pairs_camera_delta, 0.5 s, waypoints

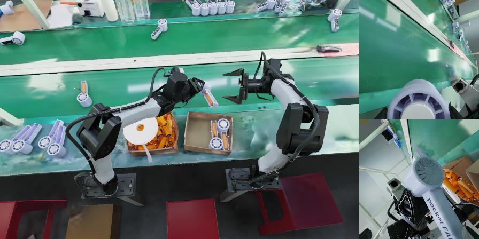R 196 -141 840, -92 -6 38, 9 92 38, 91. L 82 -146 881, 64 -37 68, 55 -40 -73, 59. Camera 899, -2 -46 -89

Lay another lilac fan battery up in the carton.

R: position x=+27 y=-11 z=-17 rotation rx=+1.8 ry=-3.5 rz=-0.6 grip=+1 | L: position x=+17 y=+31 z=-4 rotation rx=-2.5 ry=-19.6 rz=+12.3 grip=-41
